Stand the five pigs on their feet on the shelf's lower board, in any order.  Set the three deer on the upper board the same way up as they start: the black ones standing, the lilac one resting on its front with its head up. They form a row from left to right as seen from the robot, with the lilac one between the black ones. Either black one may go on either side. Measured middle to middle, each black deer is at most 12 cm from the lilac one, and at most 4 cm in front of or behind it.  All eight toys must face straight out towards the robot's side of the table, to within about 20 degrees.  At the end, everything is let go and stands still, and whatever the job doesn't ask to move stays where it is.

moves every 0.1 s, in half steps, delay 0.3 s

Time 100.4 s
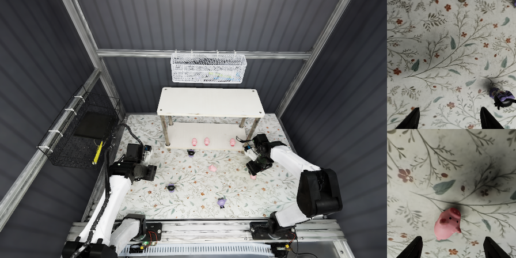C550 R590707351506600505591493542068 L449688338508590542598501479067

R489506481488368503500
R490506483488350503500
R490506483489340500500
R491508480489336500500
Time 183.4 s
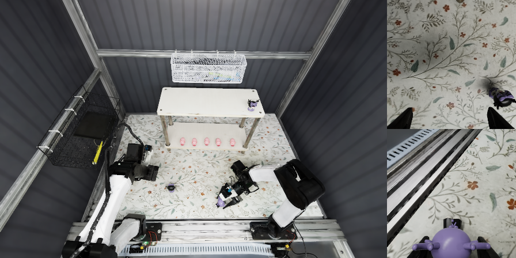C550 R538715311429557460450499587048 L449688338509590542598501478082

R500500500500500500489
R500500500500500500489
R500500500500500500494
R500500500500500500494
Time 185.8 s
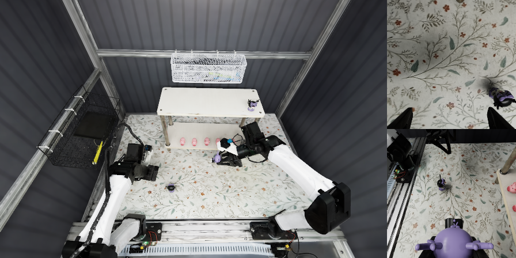C550 R531658345417556502504502600036 L449688338509590542598501478082

R522396567507556497500
R523400566508558499500
R526406567507558497500
R526412567507560497500
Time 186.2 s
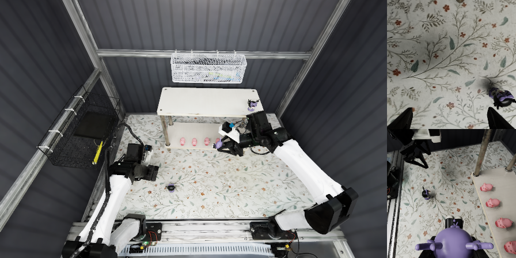C550 R533644353421557521527503596036 L449688338509590542598501478082

R529418568507562497500
R533422568508564499500
R538424569511566500500
R540424570511568500500
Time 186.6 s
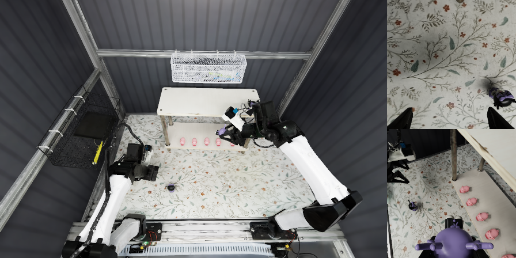C550 R535633361429559538549503587036 L449688338509590542598501478082

R543430571511568500500
R544434572513570501500
R546444572513570501500
R545448570513570501500
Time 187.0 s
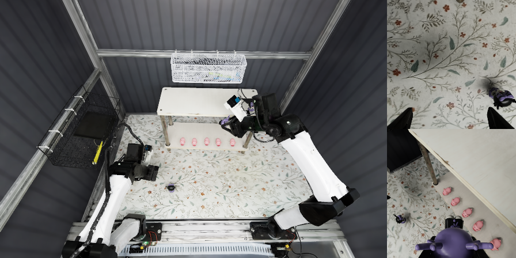C550 R538626368443561554570503571036 L449688338509590542598501478082

R547450569516568502500
R544452563519564503500
R544454555519556503500
R538452546521548504500
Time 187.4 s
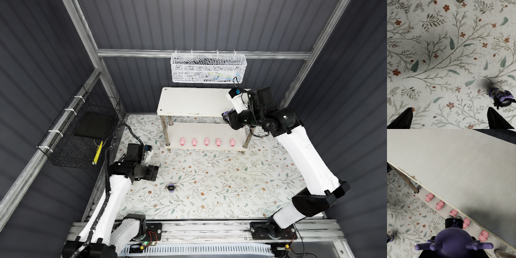C550 R541624376461564566587502550036 L449688338509590542598501478082

R534450542521542504500
R530450537521538504500
R527448536522534505500
R526450534521534504500
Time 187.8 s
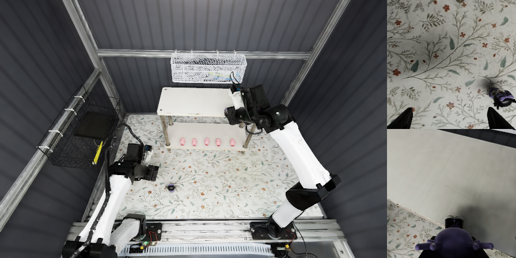C550 R545626381476565572595500532036 L449688338509590542598501478082

R527452531521532504500
R523448527521526504500
R521450521521520504500
R519446518521516504500
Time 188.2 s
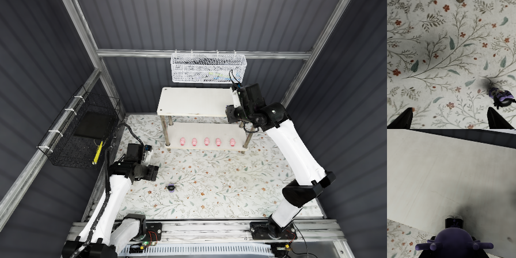C550 R546626384484565574598500522036 L449688338509590542598501478082

R516446517522514505500
R516446515522514505500
R516446515521514504500
R513448514521512504500
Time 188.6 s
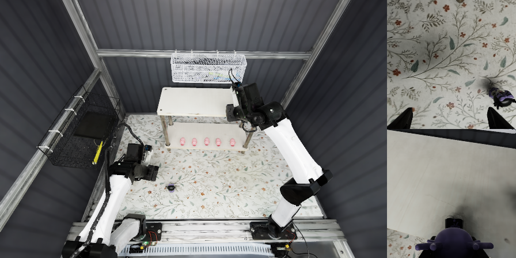C550 R547626385486565575598499519036 L449688338509590542598501478082

R508456514520508504500
R505476511512506503500
R503488503505502502500
R502496499
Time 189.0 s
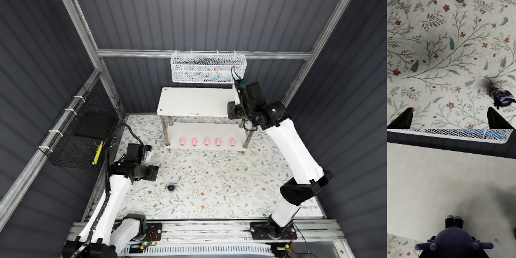C550 R548621386489560580599499514036 L449688338509590542598501478082

R500500496
R500500496
R502500495
R502500495
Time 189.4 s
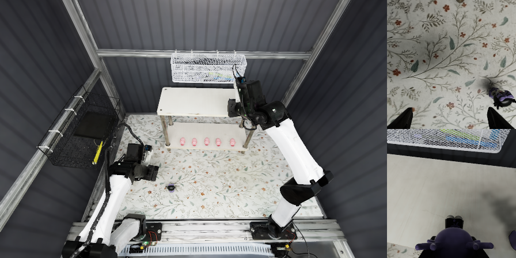C550 R548620387490557581599499513036 L449688338509590542598501478082

R502500495
hold
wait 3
R498504501
R498504501
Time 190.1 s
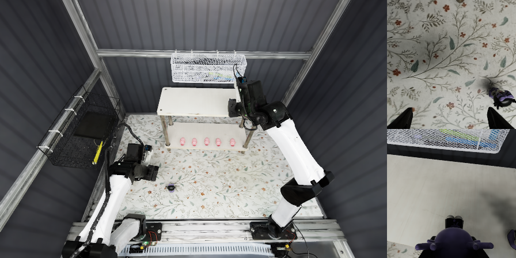C550 R549619387490557582599500513036 L449688338509590542598501478082

R506516517499514498500
R511526534499530498500
R514544542499532498500
R509560544499526498500
R505556535499518498500
R503534527502512499500
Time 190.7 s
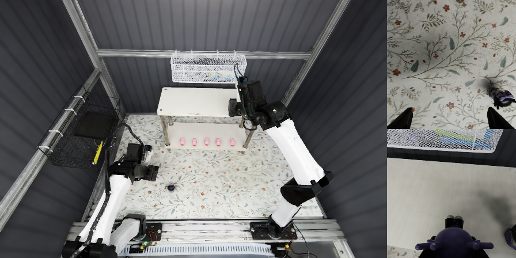C550 R550621388495557582600500505036 L449688338509590542598501478082

R502500519508508503500
R504498514506506499500
R504498509504506500500
R505498506504506498500
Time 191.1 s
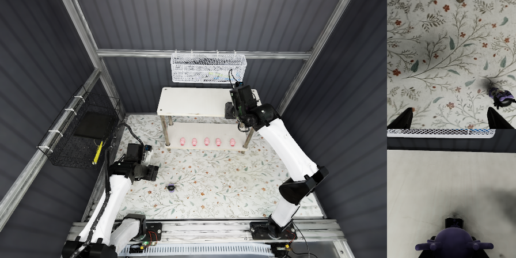C550 R550629391500559581600500501036 L449688338509590542598501478082

R507498506504506498540
R508498507504506498540
R507500506504504498530
R504498505502502499508
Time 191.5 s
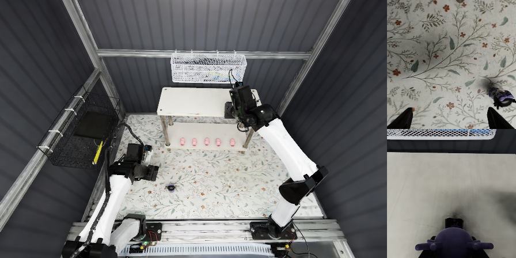C550 R550629392500558581600500500052 L449688338509590542598501478082

hold
R500496500
hold
hold
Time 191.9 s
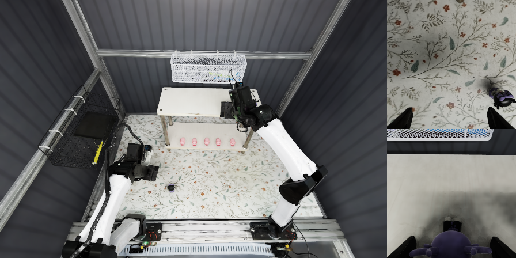C550 R550629393502558582600499498082 L449688338509590542598501478082

R500490491 L525514491486490498495
R499484483 L549526482472482495495
R500470465 L564532476465476496494
R503460448 L561526475466470498500
R505452428 L556522473468464501500
R510450416497502499500 L557524470467462504500
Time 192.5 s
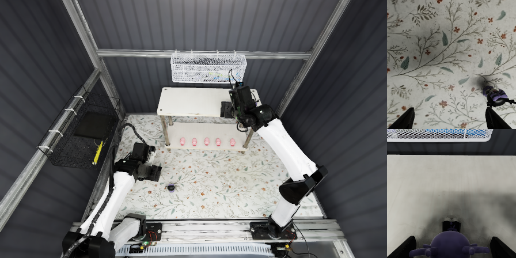C550 R550628392502557582600499498082 L457692336510594531598497480077

R531484418488500497500 L551526466468462506500
R547524424480498494500 L545528464471462509500
R554554434474498492500 L534524465474466510500
R551574444470494492500 L524520470478472510500
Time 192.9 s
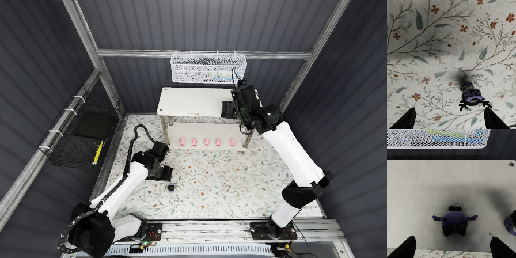C550 R549619382500555584600502499082 L468697333507598516600494492075

R547582453471492493500 L514514474483476510500
R545590453469488494500 L513512475484480509500
R527568463476488495500 L507508477488484508500
R522562466478486499500 L501502482489466505500
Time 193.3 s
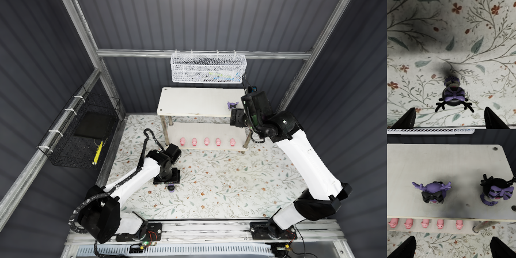C550 R559625373502562578600499498082 L474701329503600506600497505075

R522568466478486499500 L495498485493448503500
R525574467477486497500 L493498485493444503500
R525574467478486499500 L493498485493426503500
R522574466478484501500 L493498485493410503500
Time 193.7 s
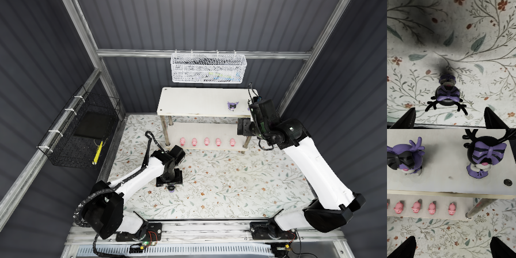C550 R566634367502570572600497501082 L476703328501600504598498518075

R521574469480484500500 L493498485493408503500
R520576467480484500500 L493498485493402503500
R517578466481484502500 L493498485493396503500
R516576467481484502500 L493498485493400503500
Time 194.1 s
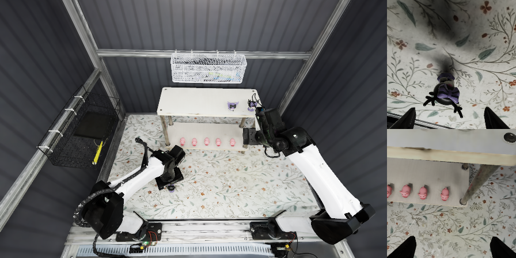C550 R573645361501576565600496503082 L477703327501600504585497552075

R517578466481484502500 L493498485493408503500
R517580464481482502500 L493498485493418503500
R516582462481482502500 L493498485493426503500
R515584460479482503500 L494498487493448503500
